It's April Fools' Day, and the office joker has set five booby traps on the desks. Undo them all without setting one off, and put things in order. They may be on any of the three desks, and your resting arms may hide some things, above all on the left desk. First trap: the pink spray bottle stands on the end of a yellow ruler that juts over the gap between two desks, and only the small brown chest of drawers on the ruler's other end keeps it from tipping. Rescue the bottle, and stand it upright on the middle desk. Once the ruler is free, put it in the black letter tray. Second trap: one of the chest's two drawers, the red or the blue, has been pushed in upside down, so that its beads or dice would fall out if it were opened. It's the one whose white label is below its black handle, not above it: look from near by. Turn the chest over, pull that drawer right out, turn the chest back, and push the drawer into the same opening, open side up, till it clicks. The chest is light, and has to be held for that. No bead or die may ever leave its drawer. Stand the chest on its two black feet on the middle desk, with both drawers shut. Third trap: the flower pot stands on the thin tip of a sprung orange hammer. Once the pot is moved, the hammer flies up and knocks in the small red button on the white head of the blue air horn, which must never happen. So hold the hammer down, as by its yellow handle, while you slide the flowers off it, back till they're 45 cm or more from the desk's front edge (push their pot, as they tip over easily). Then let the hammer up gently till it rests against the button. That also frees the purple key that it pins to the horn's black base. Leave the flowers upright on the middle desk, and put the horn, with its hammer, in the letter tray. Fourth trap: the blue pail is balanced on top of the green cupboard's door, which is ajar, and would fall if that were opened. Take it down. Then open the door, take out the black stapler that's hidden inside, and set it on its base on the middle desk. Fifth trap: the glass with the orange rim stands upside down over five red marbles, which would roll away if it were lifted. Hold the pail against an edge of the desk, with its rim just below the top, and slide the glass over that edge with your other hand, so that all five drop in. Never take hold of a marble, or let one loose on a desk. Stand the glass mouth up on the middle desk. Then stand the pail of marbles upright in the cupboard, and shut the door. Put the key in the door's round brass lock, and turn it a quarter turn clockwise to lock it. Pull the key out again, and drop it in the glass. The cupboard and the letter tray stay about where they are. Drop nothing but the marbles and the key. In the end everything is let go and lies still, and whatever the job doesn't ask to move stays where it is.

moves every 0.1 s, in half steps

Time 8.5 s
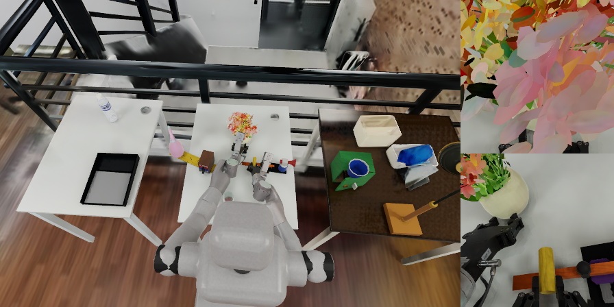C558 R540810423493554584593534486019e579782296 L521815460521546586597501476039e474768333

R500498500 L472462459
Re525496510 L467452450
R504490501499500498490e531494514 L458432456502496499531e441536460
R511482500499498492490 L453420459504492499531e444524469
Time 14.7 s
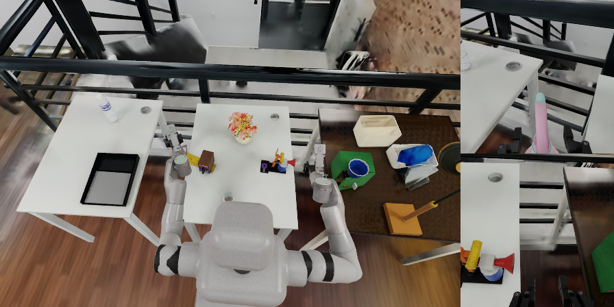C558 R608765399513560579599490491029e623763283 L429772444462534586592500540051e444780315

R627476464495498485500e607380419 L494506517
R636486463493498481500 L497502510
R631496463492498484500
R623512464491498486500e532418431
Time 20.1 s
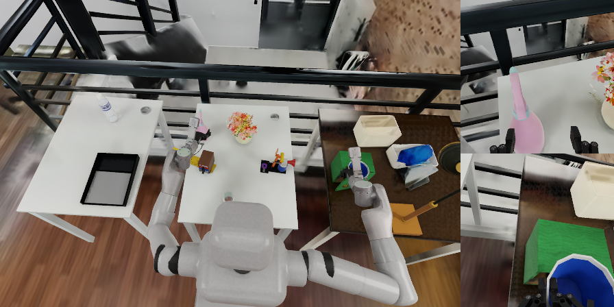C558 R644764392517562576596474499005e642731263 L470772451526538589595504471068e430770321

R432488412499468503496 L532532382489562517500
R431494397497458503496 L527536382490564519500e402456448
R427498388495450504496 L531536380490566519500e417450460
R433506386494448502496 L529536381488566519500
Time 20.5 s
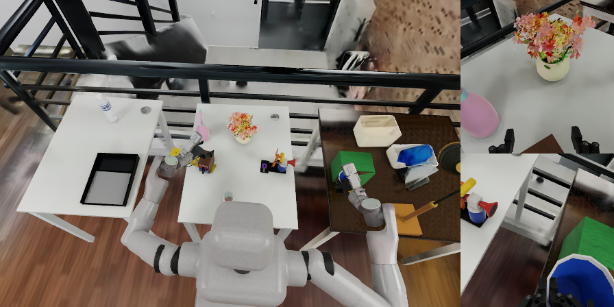C558 R628760373489562577591475532005e633733245 L478779427559548565570509429069e412762312

R437514385494448500496 L530536383488564519500
R442530387494452500496 L530532385490564519500
R443540391494456502496 L532532384490566519500
R446554392494458502496 L530532385490566519500
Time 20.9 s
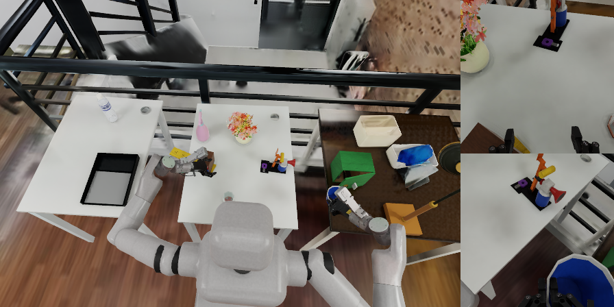C558 R615765351462564567573477564005e624729230 L486786402575560528528509404069e404752312

R447560394494458502496 L529530387489564517500
R440566400495460504496e457498463 L529528392490562514500
R436566406495460504496e467498474 L531526397490560514500
R424562425497458503496 L529520415491548512500
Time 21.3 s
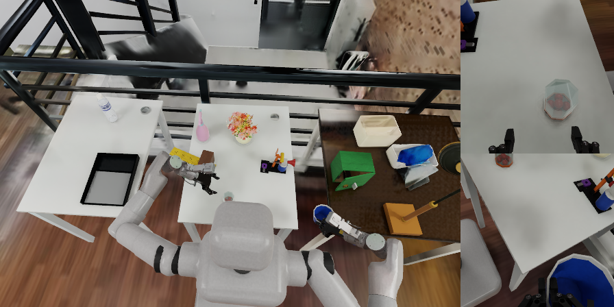C558 R602778332443565550550479584005e617728224 L491792380572569490484502401069e405749317

R414564438496456501496 L525514434495540508500e503472533
R397564452497452503496 L513508465498522505500e494464524
R386564463497452503496 L499504492499506504500
R385562470497452503496 L494500502
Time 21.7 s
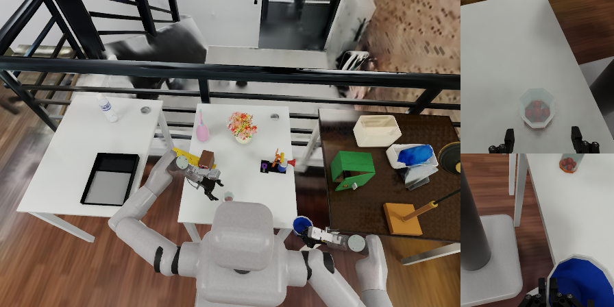C558 R582792322430566527520482596005e623727229 L494793374568570480471500404069e406745322

R382560468499450503496
R385560470499448503496 Le489470506
R384558468499448503496e585502629 Le488464507
R388556473500452500496 L492502501
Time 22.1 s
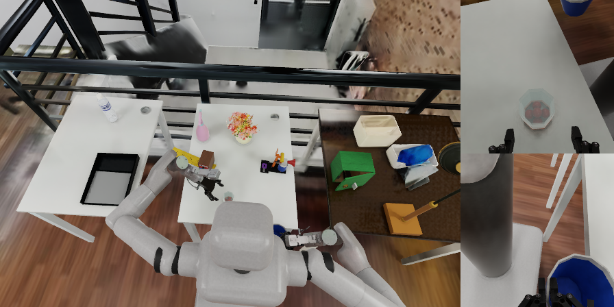C558 R558805315424565502488483598005e635730246 L494793374568570480471500404069e404742322

R392554471500454500496 L496500501
R391540486500464500496
R374528503503476501496e445648543 Le493476505
R347502519504492505496e425650529 Le491472505
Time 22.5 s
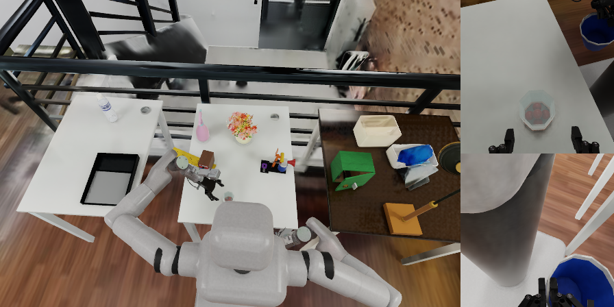C558 R538814309427567484468487594005e635746261 L495793373568570479471500404069e404740323

R344478529503504509496 L492502501
R362478525503510508496 L496500499
R370486517500512506496
R393498516500512506496
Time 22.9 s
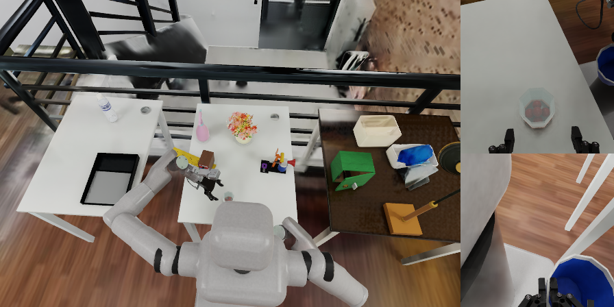C558 R512813313425565490475486596005e620765265 L494793374568571480471500404069e403738323

R415510518500514506496 Le495476504
R448520515499514503496 Le494474506
R469522509499512503496 L494500502
R487514505
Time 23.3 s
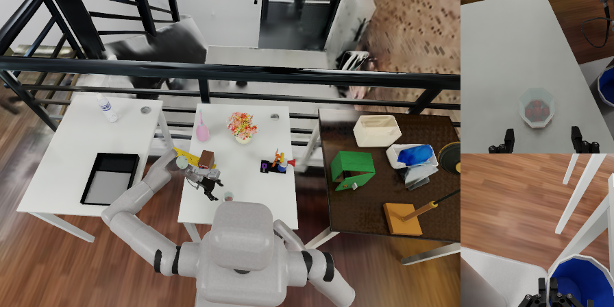C558 R503817316423564496484486598005e612771265 L494793374568571480471500404069e403735324

R495506498
hold
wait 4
R497502503 L504506499
R498506507 L508512499
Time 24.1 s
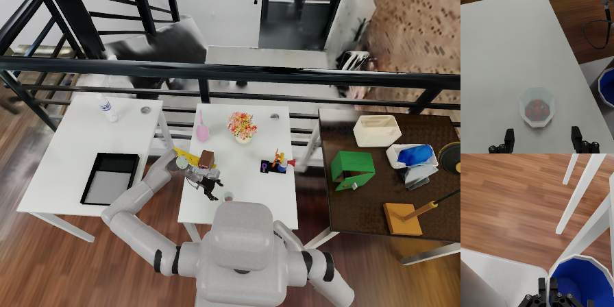C558 R503818316423564496484486598005e612771264 L494793374568571480471500404069e403735324

R498512511 L515520499500498500500
R498514511 L523526498
R498514511 L528532494500498500500
R498512511 L531534493e511504513
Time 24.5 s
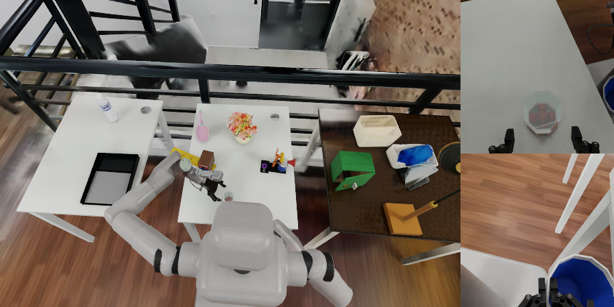C558 R503821317423564496484486598005e611772265 L498798374568571482474501404069e405737326

R499508509 L533538486e512504515
R498504507 L536536487
R500500506 L533532490
R500498506 L530530489
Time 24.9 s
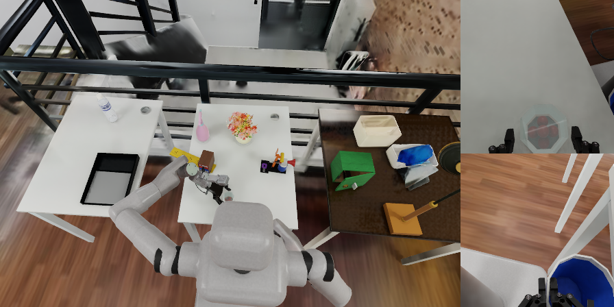C558 R502822318423564496484486598005e610773266 L504805372568571482473501404069e407738328

R499498504 L522522490
R499500504 L516516492
R499500504 L509510497498500501470
R499498504 L505506496498500501470
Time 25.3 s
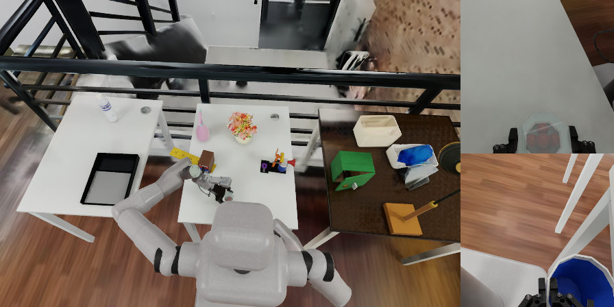C558 R502822318423564496484487598005e610773266 L506807372568571481473501404057e409740329

R499498504 L503502497500500500479
R501498504 L501502497500500500487
R501498504 L501502497500500500487
R501498504 L501502497500500500487
R499498504 L501502497
R499498504 L501502497
R501498504 L501502497
R501498504
R499498504
R499498504
R501498504
hold
R499498504
R499498504
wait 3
L499502492
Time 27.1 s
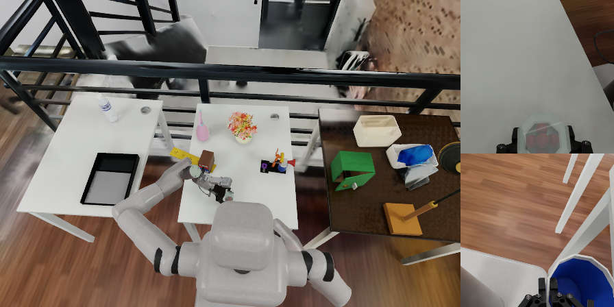C558 R502822318423564496484487598005e610773266 L507807371569571482473501404054e408740329

L499500485
L497500475
L498500471
L498500467
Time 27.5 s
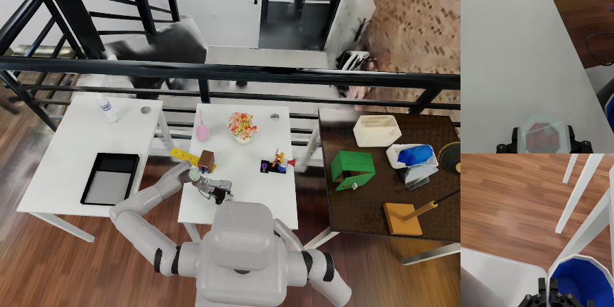C558 R502822318423564496484487598005e610773266 L507807367568571482473501404054e406740326

L498500465
L498500465
L496500465
L496500465
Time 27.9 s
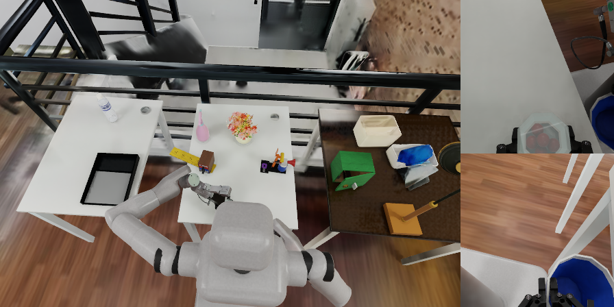C558 R502822318423564496484487598005e610773266 L506807360568571482473501404054e404739323

L498500465
L498500465
L498500465
L498500465
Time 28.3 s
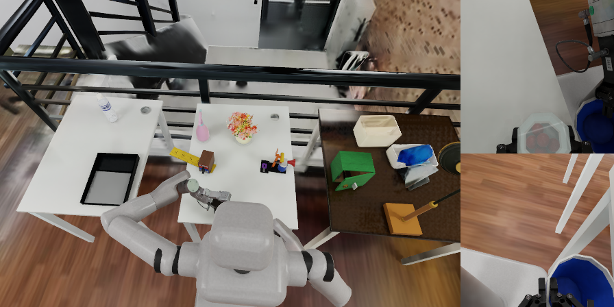C558 R502822318423564496484487598005e610773266 L506807354568571482473501404054e401738319

L498500465
L497500467
L497500469
L498500471
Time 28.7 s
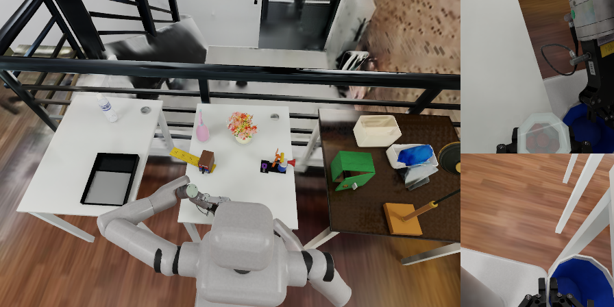C558 R502822318423564496484487598005e610773266 L506807348568571482473501404054e399737316

L497498475
L498498477
L499500479e494504483
L499500481e495504485
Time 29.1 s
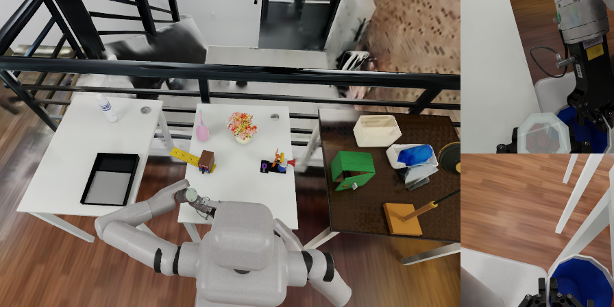C558 R502822318423564496484487598005e610773266 L505807343568571482473501404054e397736314

L499500479
L497498480
L497498480
L499500481
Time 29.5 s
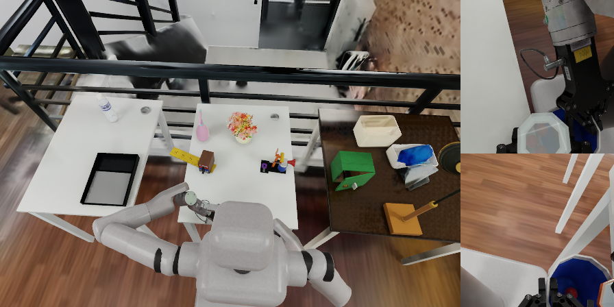C558 R502822318423564496484487598005e610773266 L505807339568571482473501404054e396736312

L499500481
L499500481
L498500482
L499498485
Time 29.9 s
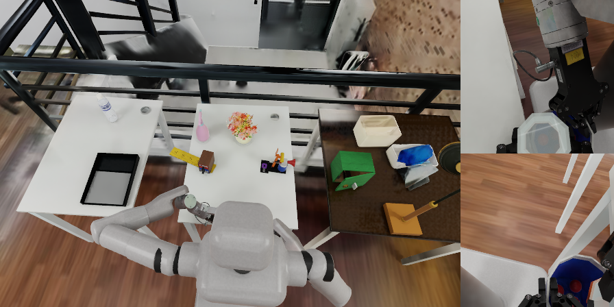C558 R502822318423564496484487598005e610773266 L505807337568571482474501404054e395735310

L499498485
L502498487
L502500489
L502500489
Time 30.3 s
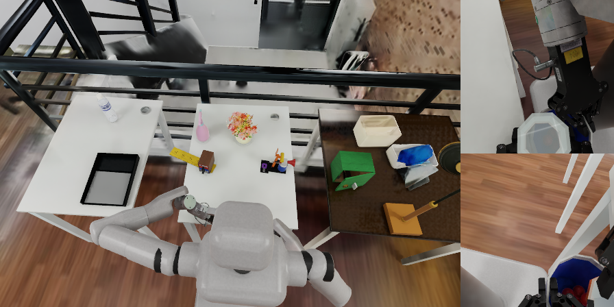C558 R502822318423564496484487598005e610773266 L504807336568571483474502403054e395734309

L502498489
L502498489
L502498489
L503498490
L505500490
L503500490
L503498490
R501500502 L495488504
R498498501 L485478518500500500490
R500498500 L480460533499498498490
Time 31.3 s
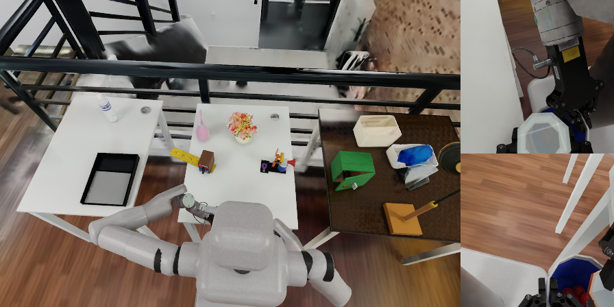C558 R502822318423564496484487598005e610773266 L503805337568571481474500404054e395733309

R499498498 L478450546497498497490
L488444553486496490490
R499500496 L498442554477492485490
R501494496500496500496 L516440550462486478490
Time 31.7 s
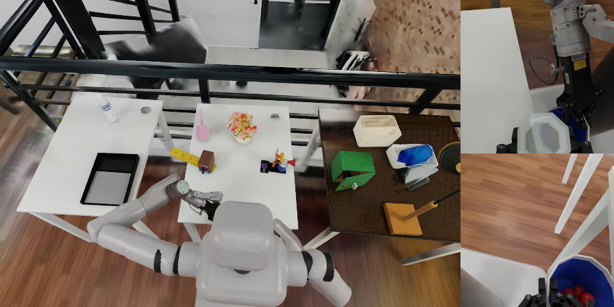C558 R502821318423564496484486598005e610773267 L501794345574562474477487404054e395733311

R502488495500494500496 L531438544452484473490
R505468496500486500496 L537440544447484470490
R509454495498478501496 L538440541444484469490
R510436503500472500496 L538444539442484468490
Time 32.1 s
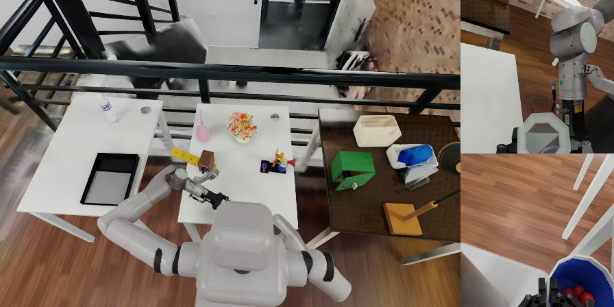C558 R503814317424563486472488595005e611773272 L508782352588531464482453414054e401739318

R513428506502468499496 L540444539442484468490
R521430522506476500496e532480588 L540444539442484468490
R532442535506486500496e545468582 L539440537442484468490
R559470557509502495496 L538442535440484469490
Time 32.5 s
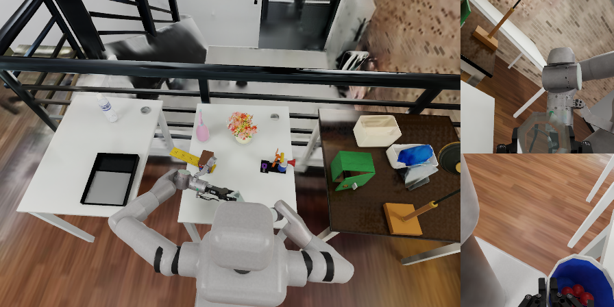C558 R508801321426563477460485590005e617769285 L516769359595495470477425438054e406747321

R572484574509516495496 L538442535440484469490e526554490
R585496586509530497496e563446486 L538444535442484468490e525556482
R593504592509538497496e565440474 L538440535441482466490
R602514593509538495496 L536444529444484469490
